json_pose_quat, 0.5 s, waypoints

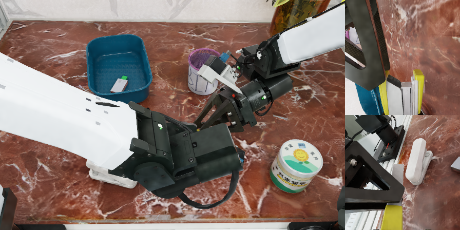R 199 -51 112, -40 87 -29, 82 20 -54, 38. L 170 -5 106, 78 -14 -61, -61 6 -79, 22. Camera -164 24 571, 65 -2 -76, -1 -100 2
{"right": {"position": [0.199, -0.051, 0.112], "rotation": [0.573, -0.612, -0.521, -0.157], "gripper": 0.038}, "left": {"position": [0.170, -0.005, 0.106], "rotation": [0.271, -0.592, 0.676, -0.345], "gripper": 0.022}}

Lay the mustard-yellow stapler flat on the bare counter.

{"right": {"position": [0.211, -0.077, 0.117], "rotation": [0.551, -0.631, -0.498, -0.223], "gripper": 0.025}, "left": {"position": [0.181, 0.055, 0.106], "rotation": [0.220, -0.634, 0.672, -0.314], "gripper": 0.016}}
